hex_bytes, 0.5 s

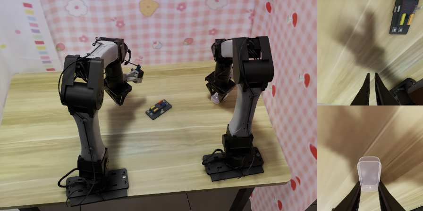R 232 962 816, 0 100 -2, 68 -1 -73, 36. L -144 900 738, 3 100 -8, 66 -8 -74, 13. Camera 980, 0 78 62, 100 0 0

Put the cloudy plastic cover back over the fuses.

8157EB6F68B688C7EFAB35176449158287D67E3DED
